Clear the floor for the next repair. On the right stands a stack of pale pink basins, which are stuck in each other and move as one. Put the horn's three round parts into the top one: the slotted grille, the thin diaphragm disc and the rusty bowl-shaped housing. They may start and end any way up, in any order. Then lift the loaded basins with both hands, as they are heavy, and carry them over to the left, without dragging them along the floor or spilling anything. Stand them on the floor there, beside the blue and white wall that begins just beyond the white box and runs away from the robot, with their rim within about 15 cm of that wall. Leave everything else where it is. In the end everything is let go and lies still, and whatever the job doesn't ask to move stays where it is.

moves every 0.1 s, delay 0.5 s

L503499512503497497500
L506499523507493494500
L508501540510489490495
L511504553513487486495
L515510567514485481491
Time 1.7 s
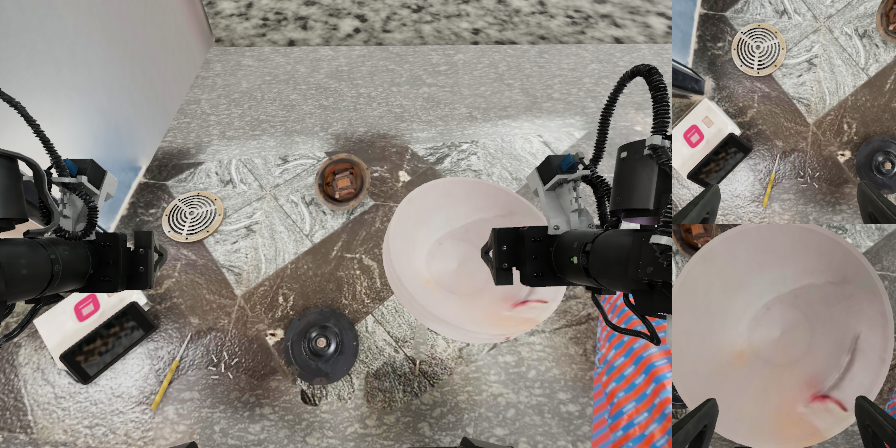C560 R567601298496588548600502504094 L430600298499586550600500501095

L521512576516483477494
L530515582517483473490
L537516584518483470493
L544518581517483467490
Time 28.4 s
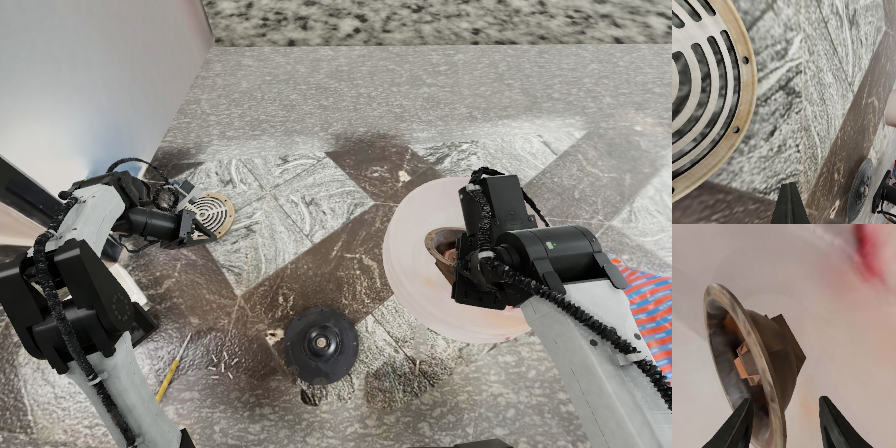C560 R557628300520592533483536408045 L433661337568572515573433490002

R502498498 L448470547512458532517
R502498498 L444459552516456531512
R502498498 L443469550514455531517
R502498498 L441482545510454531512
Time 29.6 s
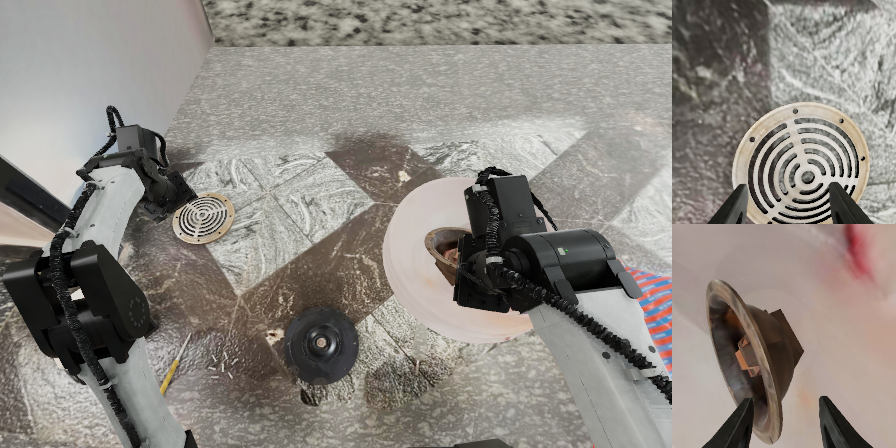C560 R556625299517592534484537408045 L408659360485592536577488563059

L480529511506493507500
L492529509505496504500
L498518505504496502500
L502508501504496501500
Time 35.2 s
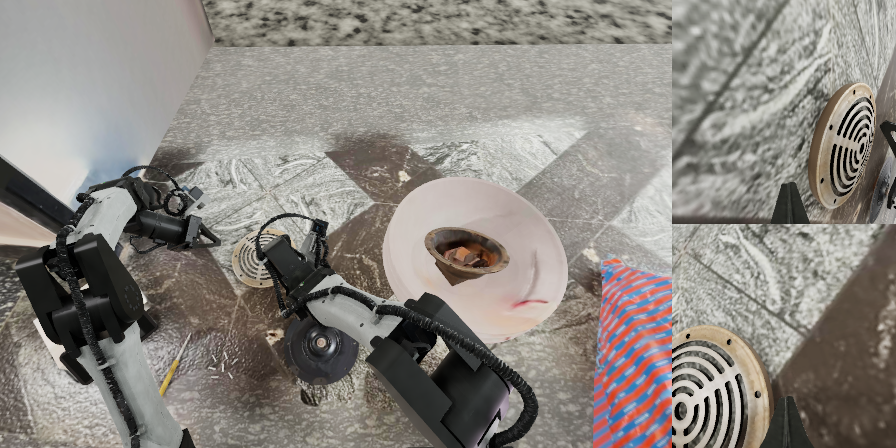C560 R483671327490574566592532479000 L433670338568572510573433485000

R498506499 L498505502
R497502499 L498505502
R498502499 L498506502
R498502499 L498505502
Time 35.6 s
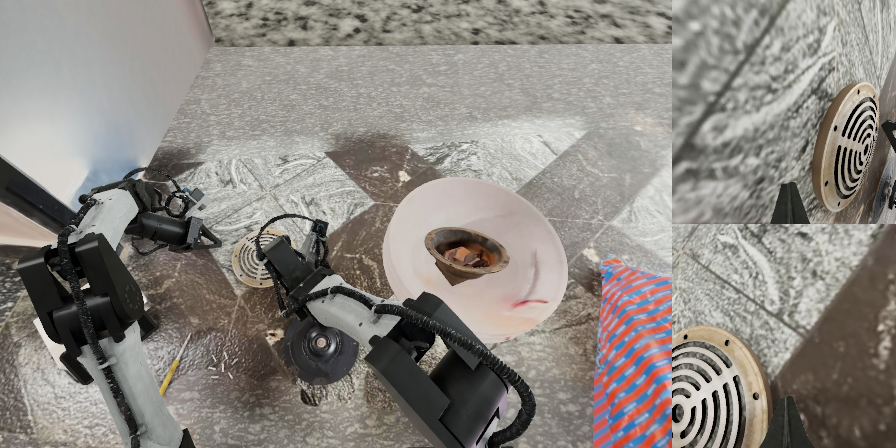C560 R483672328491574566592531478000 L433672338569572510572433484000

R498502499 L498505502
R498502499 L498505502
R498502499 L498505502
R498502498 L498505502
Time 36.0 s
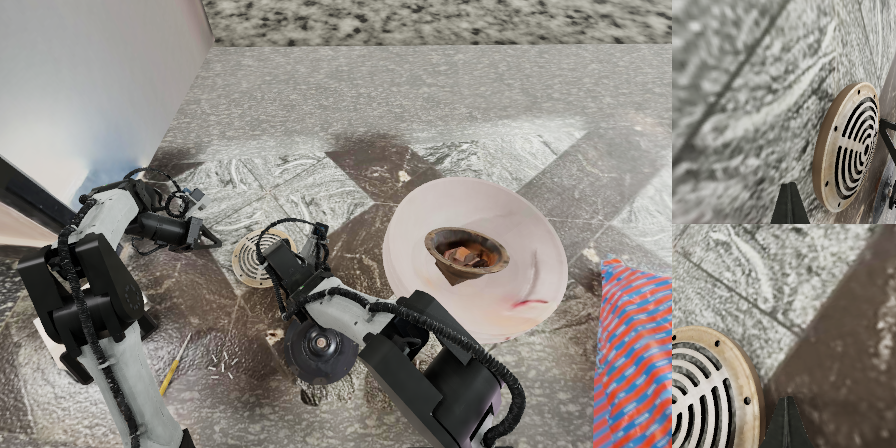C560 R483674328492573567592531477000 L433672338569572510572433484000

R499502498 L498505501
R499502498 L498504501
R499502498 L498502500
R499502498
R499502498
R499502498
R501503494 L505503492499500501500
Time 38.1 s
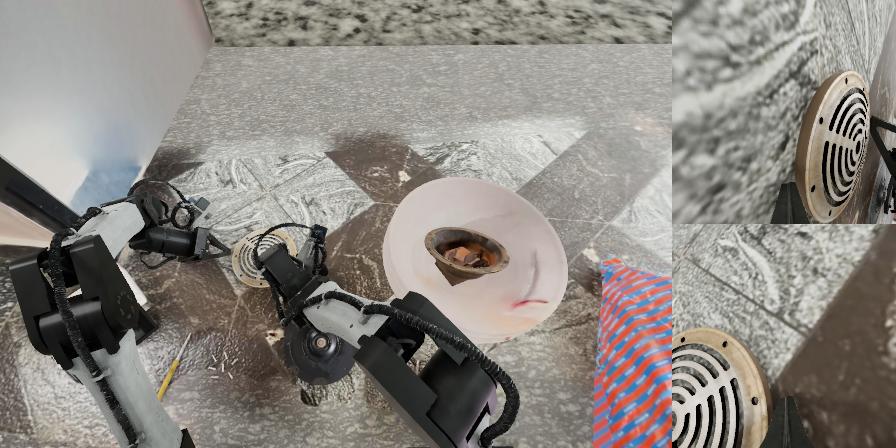C560 R481674328492570571592533478000 L439673333573567514569429484000

R425481483496477523500 L536521471481508501500
R415468483499475528500 L538520469480508500500
R404454484502472533500 L540520468479509499500
R399440486505472537500 L540520468479509499500
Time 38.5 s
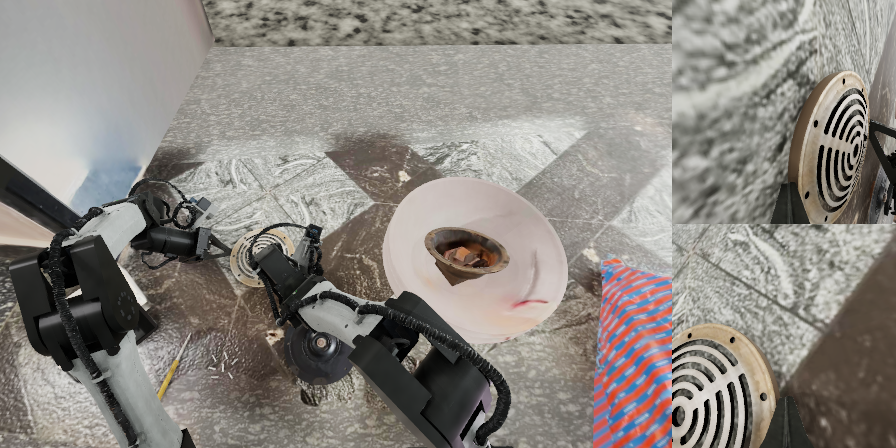C560 R479674328490570571591535479000 L439673333572568514569429485000

R394427488508471540500 L540520468479509499500
R395417488509473543500 L540520468479509499500
R395407488510476545500 L540520468479509499500
R396401484508483553500 L540520468479509499500
R397395481506490560500 L540520468479509499500
R400394476504499570514 L540520468480509499500
R403394472504505577508 L540520468480509499500
R405414468503505577516 L540520468480509499500
R405436468503504574510 L540520468480509499500
R406445475506500570520 L540520468480509499500
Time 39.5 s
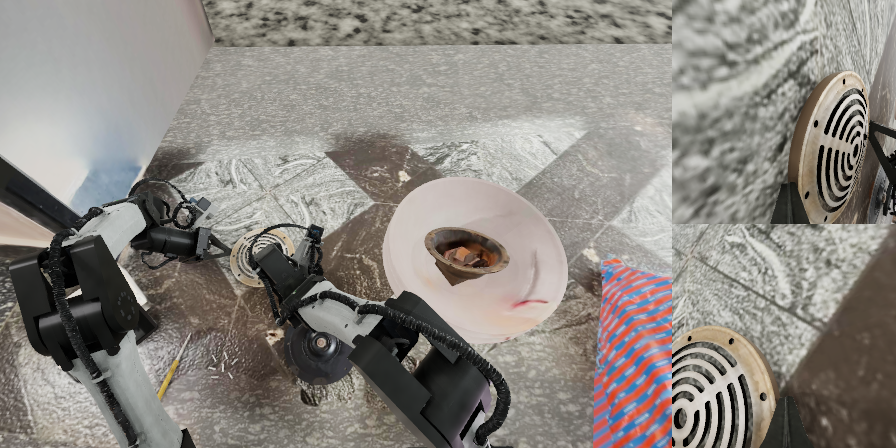C560 R479674328490570571589538474000 L439673333572568514569429485000

R406456474506495566515 L540520467480509499500
R410467477505487559519 L541520467480509499500
R415480479504482552513 L541520467480510498500
R414485479502472545514 L538520469481509499500
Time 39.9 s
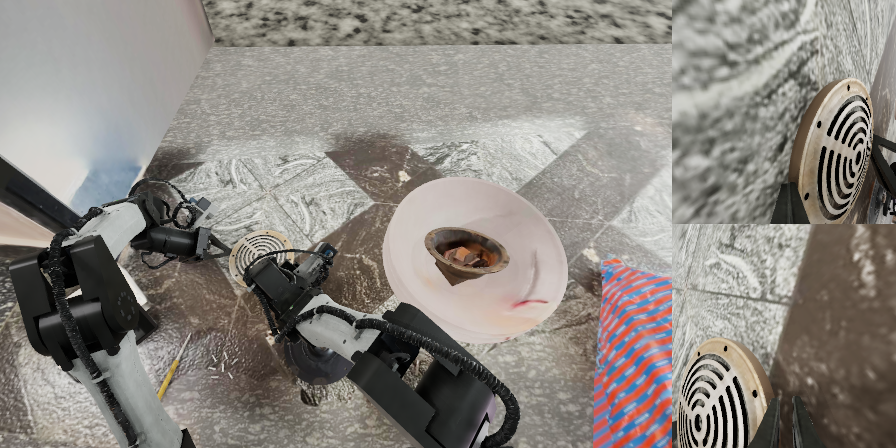C560 R478673323493566575566559454012 L439673333572568514569429485000

R413490476499464538508 L536520471482509500500
R417473477502454530506 L533519473483508501500
R421457478506447523500 L530519475485508502500
R426445480512440515500 L527519477486508503500
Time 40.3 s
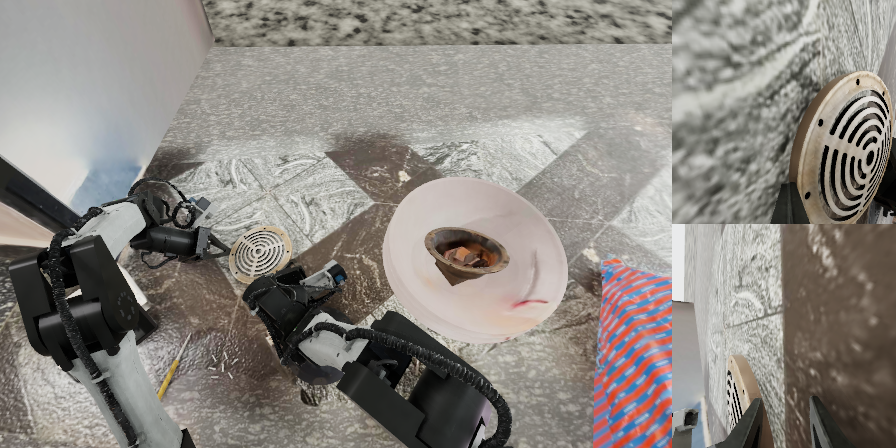C560 R478671324494550586531583454035 L439673333572568514570430486000

R431434481519436510500 L524519480487507504500
R435418487526438506500 L522518482488507504500
R440406491532441504500 L519518484489507505500
R449417488529452503500 L513514489492506506500
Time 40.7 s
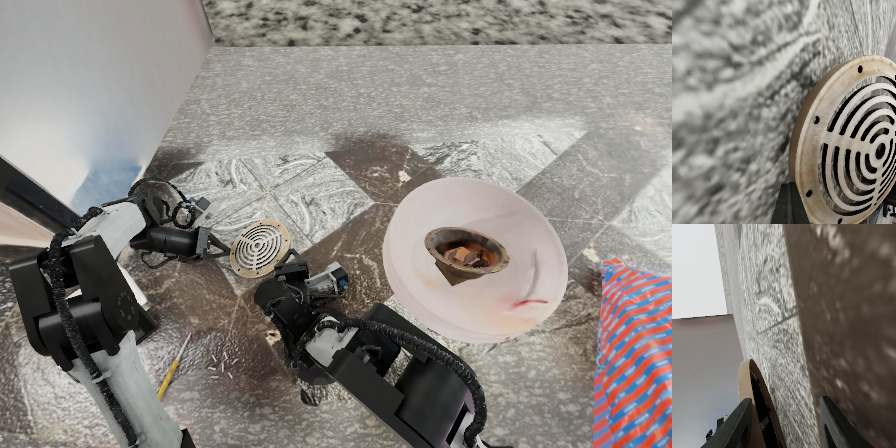C560 R476669329486538592508593463047 L439673333572568514570430486000

R464433490523467502500 L508510495495504507500
R480469490512479499500 L505506497497504507500
R490496492503486495500 L504503499498504507500
R493499493501491497500 L503501499499503506500
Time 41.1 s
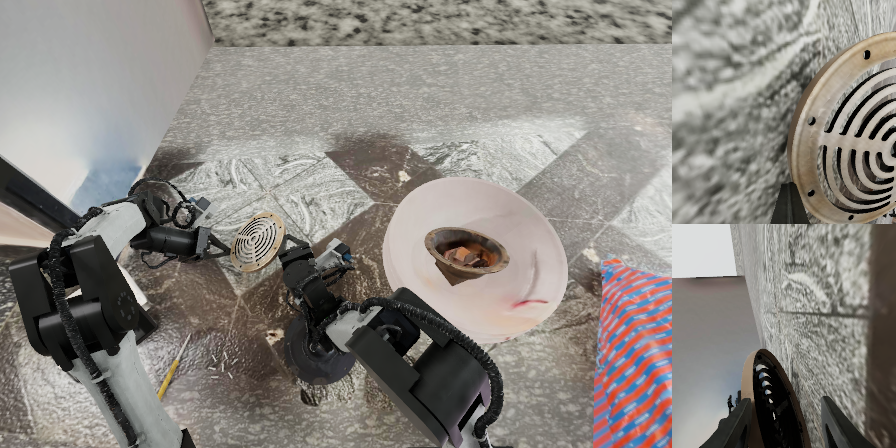C560 R472660335458527586512596475047 L439673333572568514570430486000

R495500494501495499500 L503500500499503505500
R495499494501496499500 L503500500499503505500
R495499494501496499500 L503500500499503505500
R495499494501496499500 L503500500499503505500
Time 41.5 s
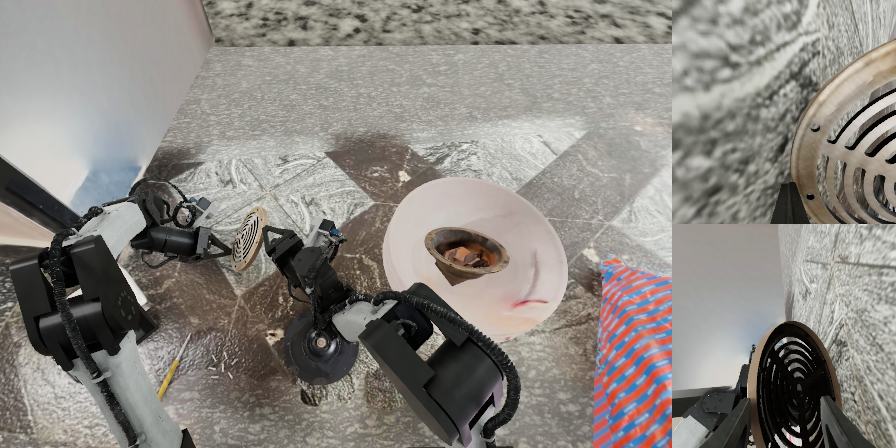C560 R464651333436516575516598492047 L439673333572568514570430486000

R495499494501496499500 L503500500499503505500
R495499494501496499500 L503500499499503505500
R495499494501496499500 L502500500500503504500
R495499495501496499500 L502500500500502503500
R495500495501496499500 L502500499
R495500495501496499500 L502500500
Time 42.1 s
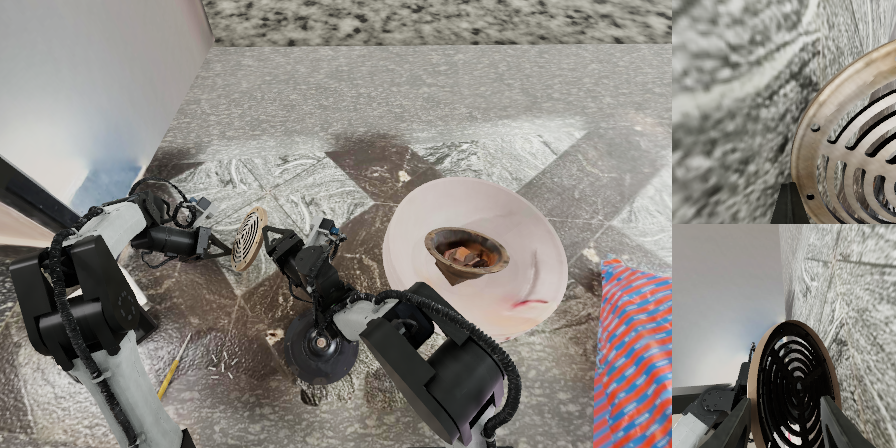C560 R464651333435516574517598493047 L439673333571569513570430486000

R496500495500496499500 L502500499
R496500496500497499500 L502500499
R496500496500497499500 L502500500
R496500496500497499500 L502500500
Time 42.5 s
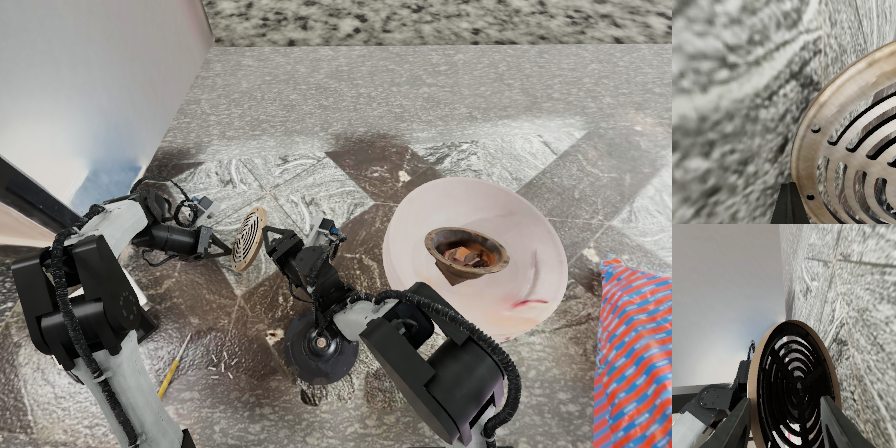C560 R464650333435516574517598493047 L439673333570570512571431485000

R496500496500497499500 L502500500
R496500496500497499500 L502500500
R496500496500497499500 L502500499
R496500496500497499500 L502500499
R497501496 L502500500
R497501497 L502500499
R498502497 L502500500
R498501498 L502500500
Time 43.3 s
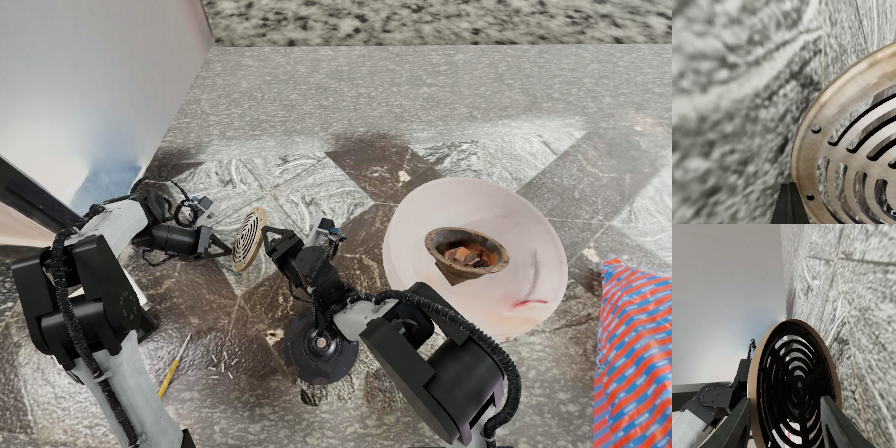C560 R464650333434516574517598494047 L439673333570571512571432485000

R498502498 L502500499
R498502498 L502500499
R498502498 L502500499
R499502498 L502500499
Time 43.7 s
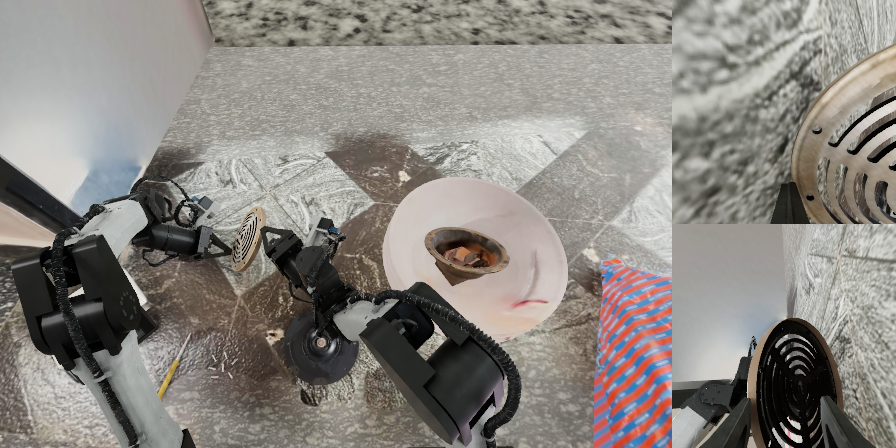C560 R463650333433515573517598495047 L439673333570571512572432485000

R498502498 L502500500
R499502498 L502500500
R499502498 L502500499
R496488502499498499505 L502500500
R494474506500496498505 L502500499
R492470507500497499500 L502500500
R492467508501500500500 L502500500
R499481508502503502500 L502500499
R504491508502505503500
R506485511504506505500
R508484513504506505500
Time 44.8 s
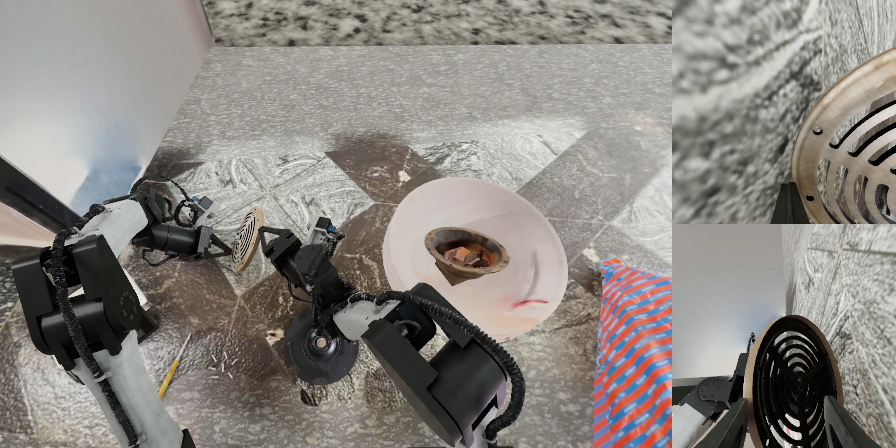C560 R462649332431518570519598494052 L439673333570571512572432485000

R508485513504506505500
R508484513504506505500
R508484513504506505500
R508484513504506505500
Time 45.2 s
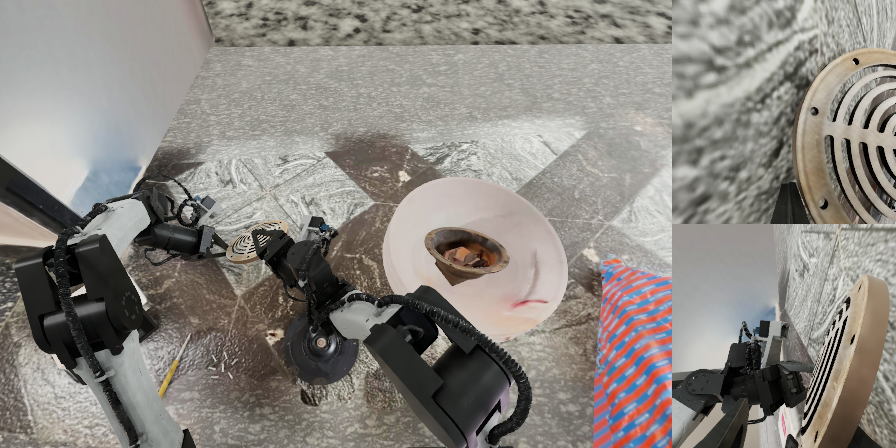C560 R459651330429522567522597491052 L440673333570571511572432484000

R508484513504506505500
R508484513504506505500
R507485512504506505500
R506485511504505505500
R504488508503504504500
R504490507502504504500
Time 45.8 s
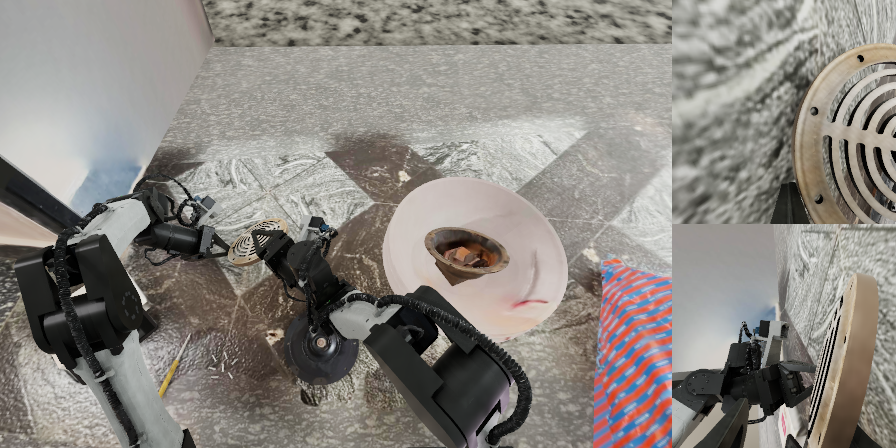C560 R459651330429522567522597491052 L440673333570571511572432484000

R504492507502504503500
R504492507502504503500
R504493507501504503500
R504494506501503503500
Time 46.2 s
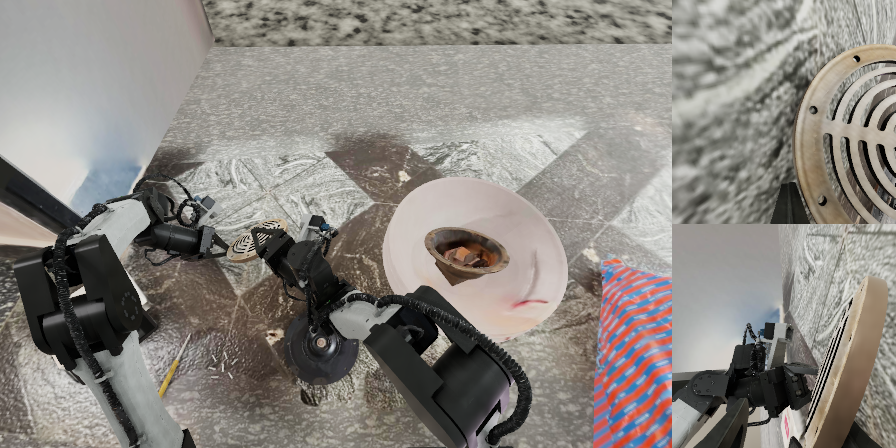C560 R459649331429520568521598493052 L440673333569571511572432484000

R504494506501503502500
R504494506501503502500
R504494506501503502500
R504494506501503502500
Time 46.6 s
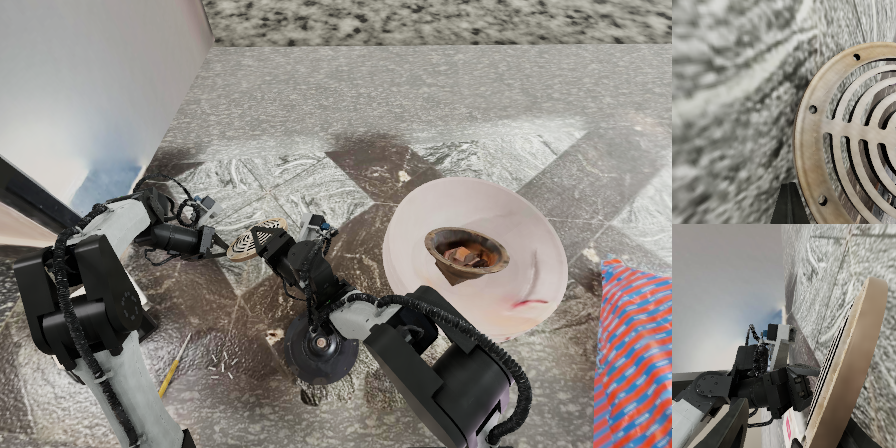C560 R459648331430519569520598494052 L440673333569571512572432484000

R504494506501503502500
R504494506501503502500
R503494505501503502500
R503495505501502502500
R502496504
R502496503
R502497503
R502497503
R502498503
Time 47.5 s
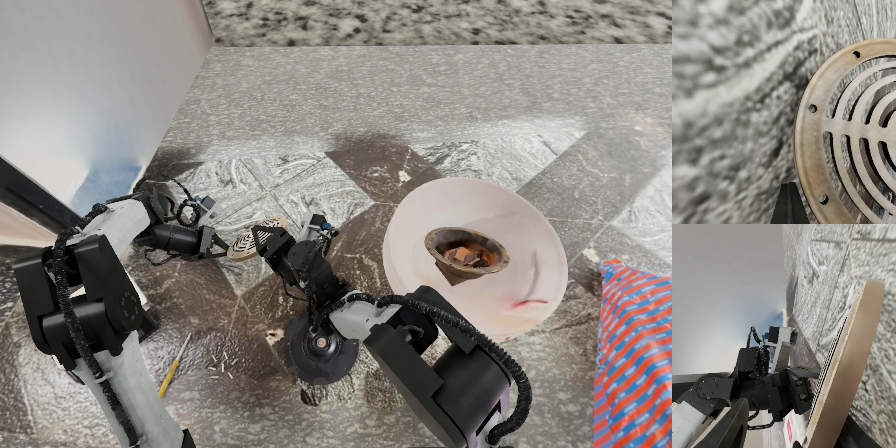C560 R460648332431518570520598494052 L440673333569571511572432484000

R502498503
R502498503
R502498503
R502498503
R502498503
R502498503
R501499502
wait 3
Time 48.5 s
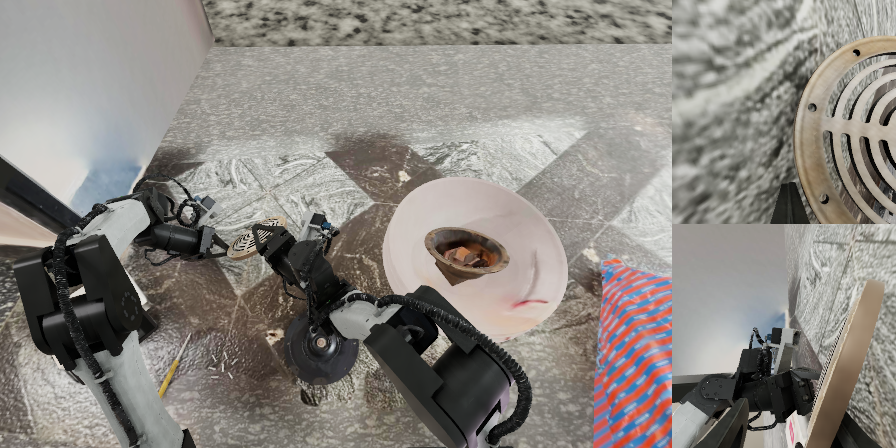C560 R460647332431517570519598494052 L440673333569571511572433484000

R497499503491498497500 L500502500499500501500
R495500507483496493500 L501505499498500502500
R493510509477495490494 L500505499
R492518506475495489494 L500504499
R491518500476495489494 L500504499
R491517497476495490500 L500504499
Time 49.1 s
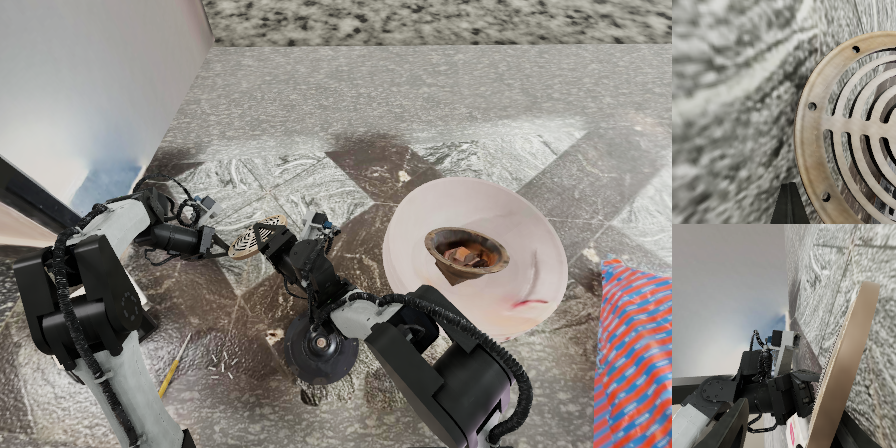C560 R460647333431517571518598494052 L440673333569571511572433484000

R491514497481495493486 L500505499
R493515498485496494487 L500505499
R498521494491497496477 L500504499
R500524491496497497484 L500504500
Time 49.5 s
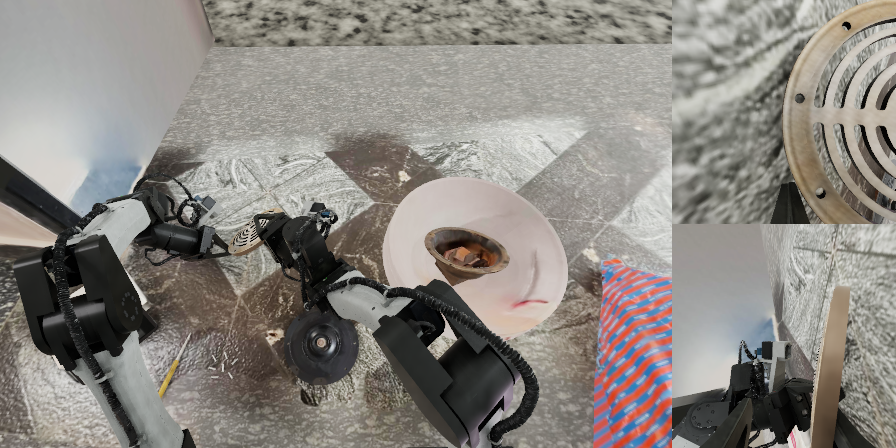C560 R460648338433531567523595479047 L440673333569572511573433484000

R502518489498497497475 L498500499497500500500
R503513489498497498483 L496496498497500500500
R499502490497497498492 L491486496495501500500
R498496491496497496492 L487476496495501499500
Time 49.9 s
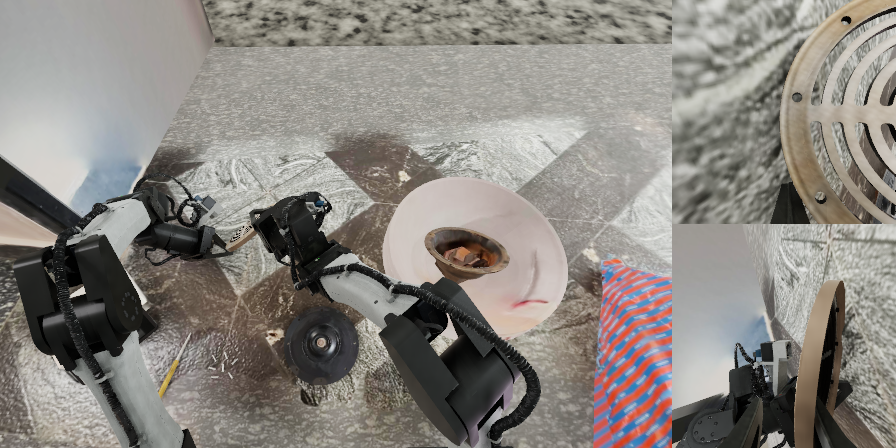C560 R457646340433540562526592469029 L440673333569572511573433484000

R499489490495497496492 L485459498496501496500
R500482489495497496492 L482450498496499494500
R500472488496497497492 L485454500498499493500
R499463489497497498492 L490462503499498492500
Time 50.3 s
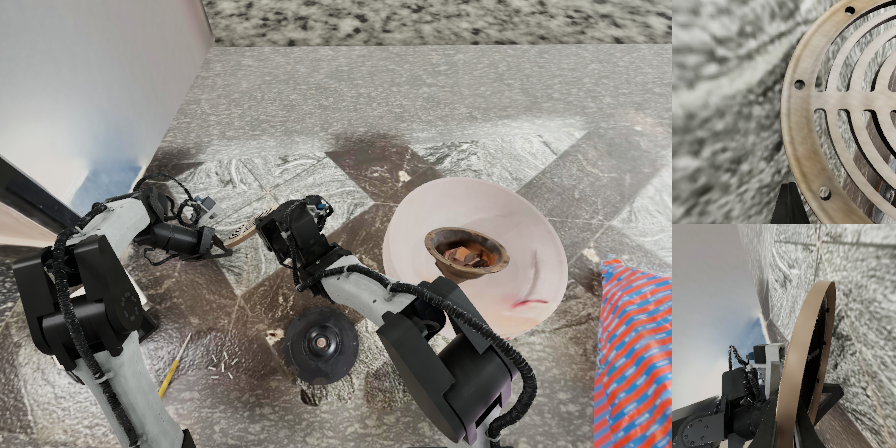C560 R458648340433540562526591469009 L439673332567574509574435485000

R497477491498498499492 L499485507501498491500
R495492493 L504503512503498490500
R495497493 L506510511503498490500
R496497494 L506509511503497491500
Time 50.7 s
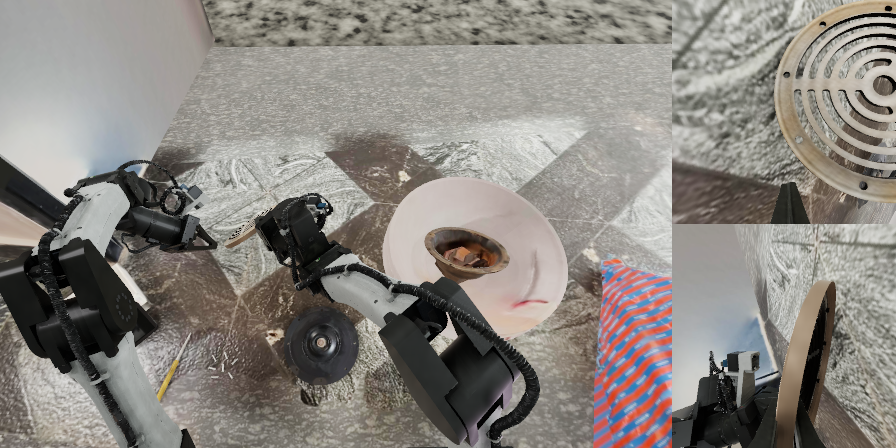C560 R458648339434543561528590467009 L433660332563577507577438484000

R496496494 L506506511503497491500
R496496494 L505504512504497491500
R496497494 L505502513504497491500
R496497494 L505502513504497491500
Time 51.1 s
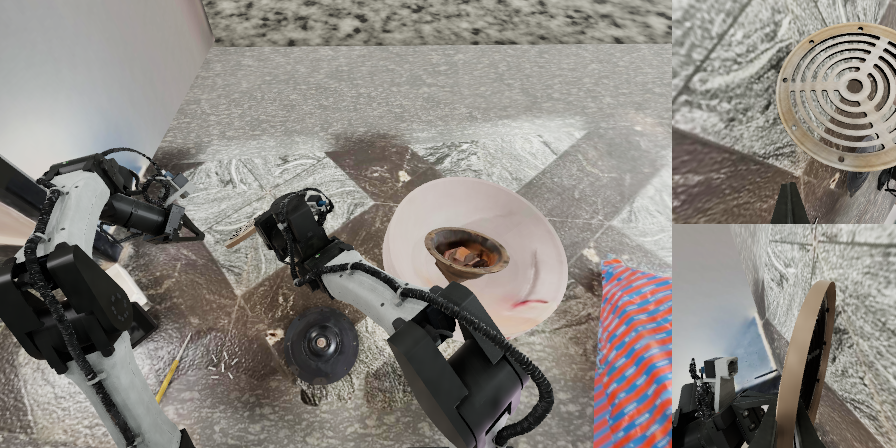C560 R459646339435546560530589465009 L430654333563577507577438483000

R496497494 L505502513504497491500
R495497493 L505502513504497491500
R496497494 L505502513504497491500
R497497495 L504501513504497492500
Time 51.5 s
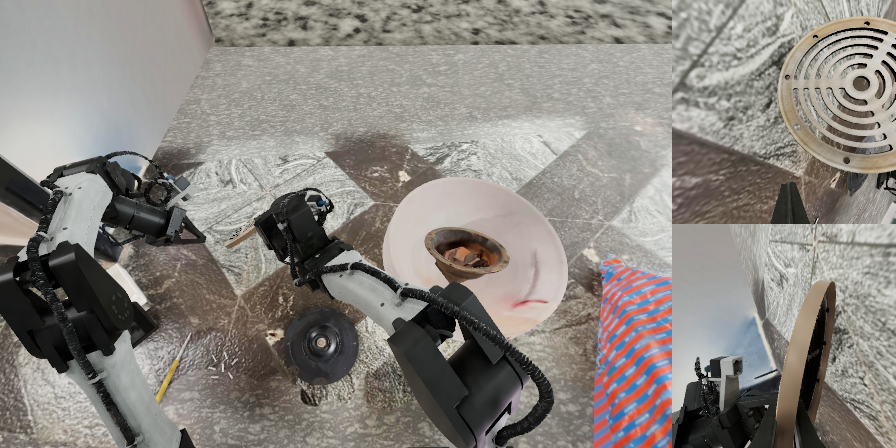C560 R459646339435546560530589465009 L430655332564577506577438484000

R497497495 L503497512505497494500
R497497495 L502493510505498496500
R497497495 L501492509505498497500
R497497495 L501492507504499497500
R497497495 L501492507504499498500
R498497496 L501493507504499498500
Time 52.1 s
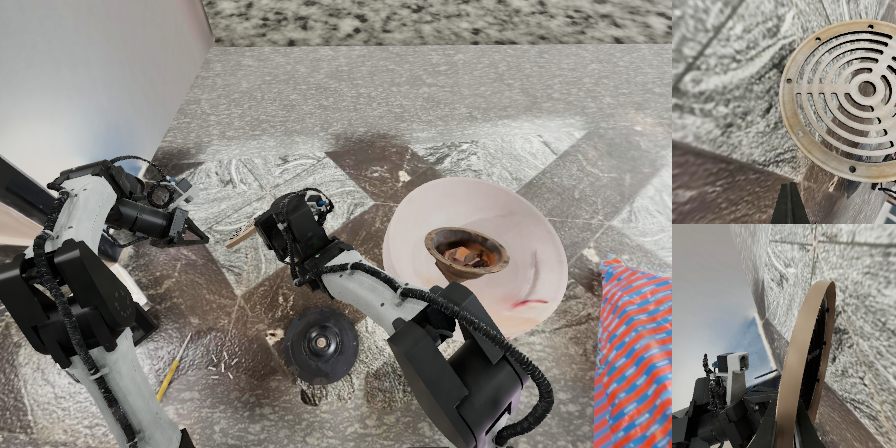C560 R459646339435546560530589465009 L431657333567574506574434485000

R498496497 L502494506503499497500
R498495498 L502493506503499497500
R499495498 L502493506503499497500
R499495498 L502494506503499497500
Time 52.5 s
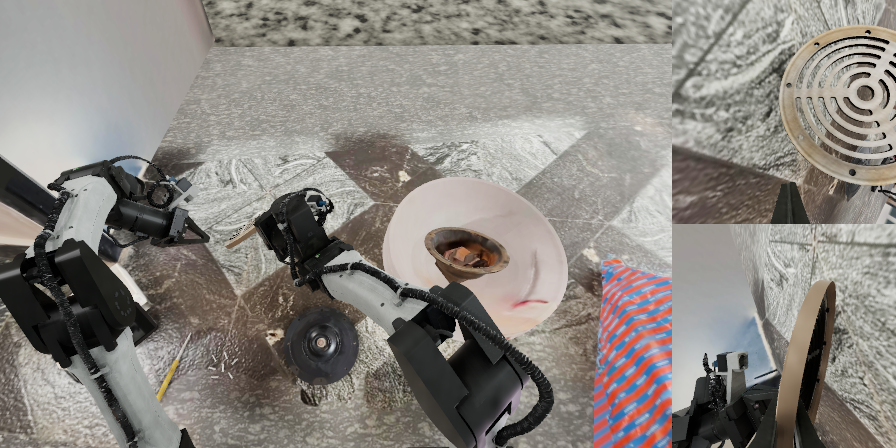C560 R459646339435546560530589465009 L431657334568573507573434485000

R499495498 L502494505503499497500
R499495498 L502495505503499497500
R499495498 L502495505503499497500
R499495498 L502495505503499497500
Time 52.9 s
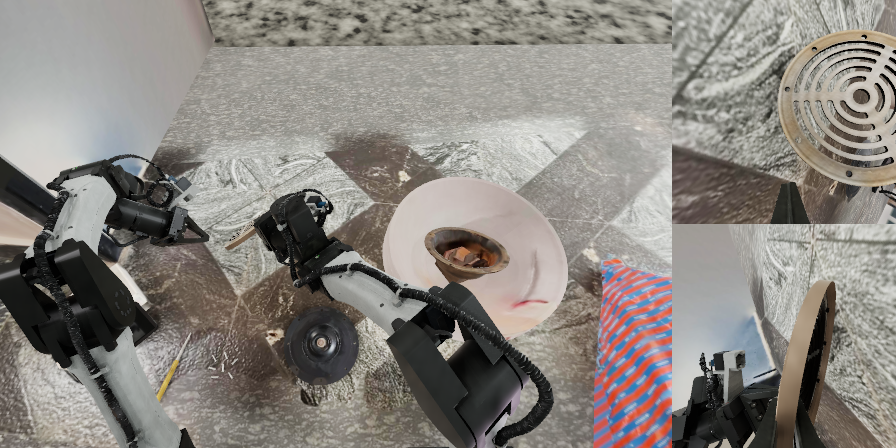C560 R459646338435546560530589465009 L431657334567573508574434484000

R499495498 L502495505503499497500
R499495499 L502495505503499497500
R499496499 L502495504502499498500
R500497500 L501496503
R500498500 L500497503
R500498500 L500498502
R500498500 L500498502
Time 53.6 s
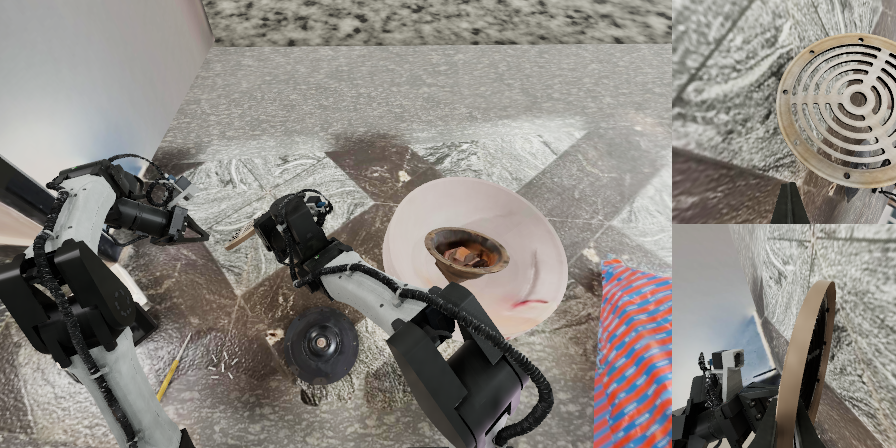C560 R458646338434546560530589465009 L431657335568573509573434484000

R500498500 L500499502
R500498500 L500499502
R500498500 L500499502
L500499502
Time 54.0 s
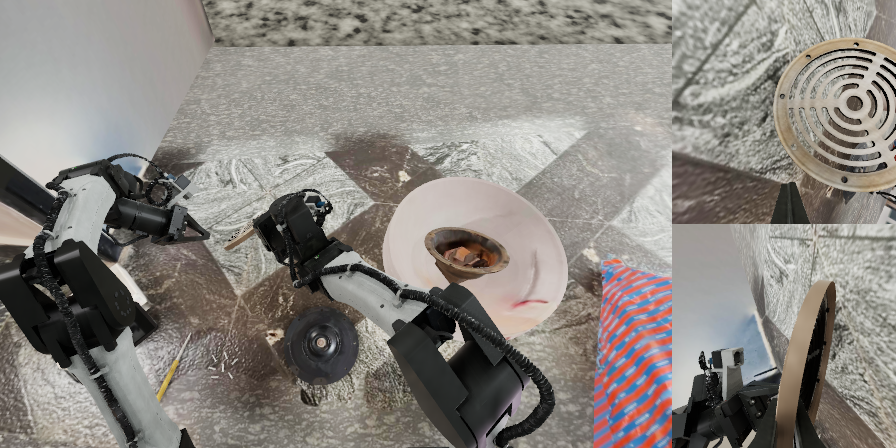C560 R458646338434546560530589465009 L431656335569572510572433484000

hold
hold
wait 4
R504475502500501500492 L502494498
R507451503 L503489497499500502500
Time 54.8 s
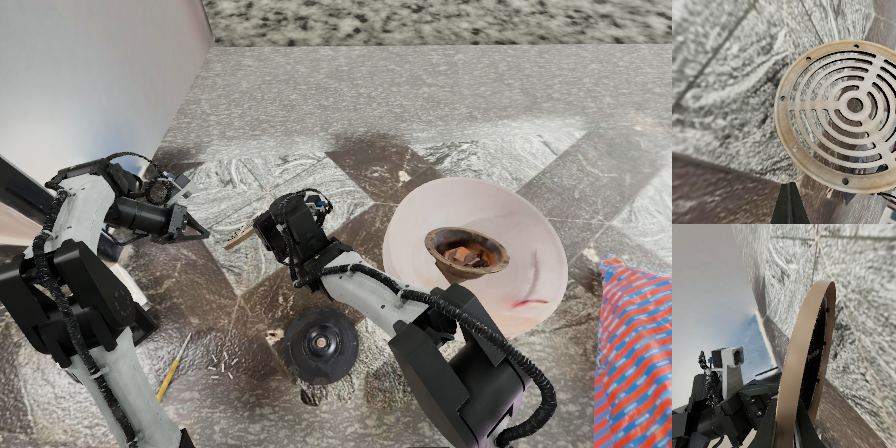C560 R458645338434545560530589465009 L431655336569572510572433483000

R514432504500504500492 L502489497
R518420508501507501492 L502489497
R534425504501511500492 L501490496
R549439502498515498492 L502491496
R566462498495520494492 L502491495
R575473497493523492492 L502491495
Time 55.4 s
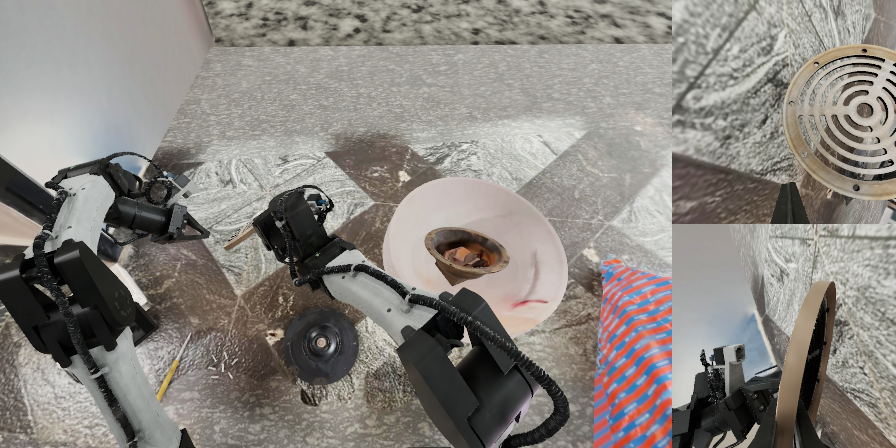C560 R459640337434547559530588464009 L431655336569572510572433483000

R578473492494523493492 L502492495
R578474487495523494492 L502492495
R578477483495523494492 L502492495
R578483480494523494492 L502492495
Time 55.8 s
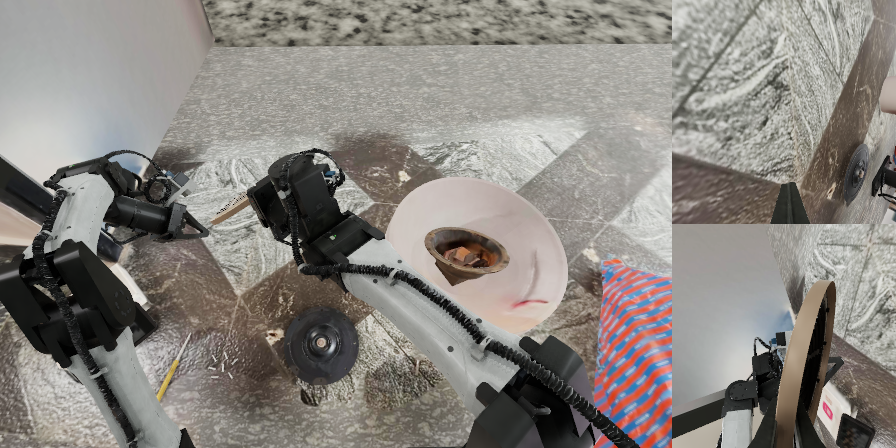C560 R465613335436541565524591467009 L431655336569572511573433483000

R580490482494522494492 L506489493498500500500
R582495484494522494492 L509485491499501499500
R580502487495520494492 L516483486498502497514
R575506488495517494492 L523480480496503495506
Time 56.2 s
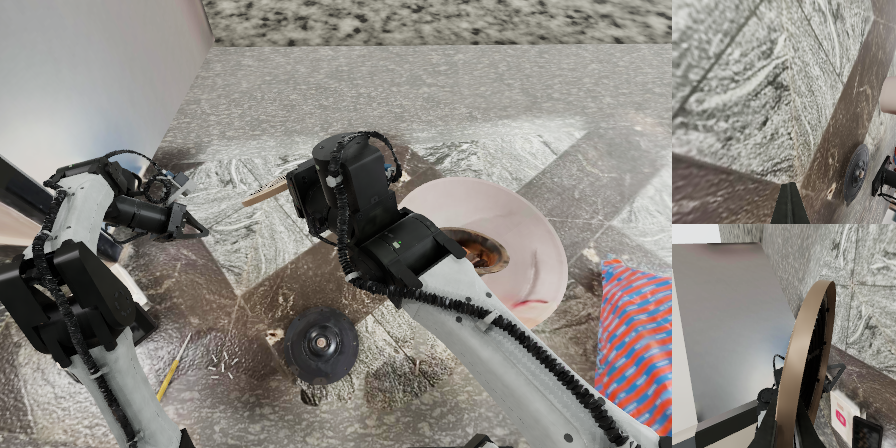C560 R486596329449541575518591463009 L431655336569572511573433483000

R575512493495517494492 L534476470495505492505
R576514496495518494492 L541469463495506491500
R576508499499518495492 L550463452496508489509
R574499501504518497492 L554460446496509488508
